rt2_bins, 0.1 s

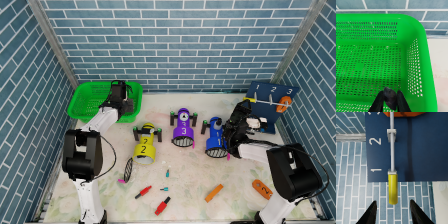R 468 -308 215, 83 -55 -1, -1 0 -100, 48. L 556 259 131, 73 5 -68, 4 -100 -3, 18. Camera -106 45 886, 63 0 -78, -1 -100 0

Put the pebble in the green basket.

0 128 128 128 128 128 128 129 138 131 125 128 127 128 255
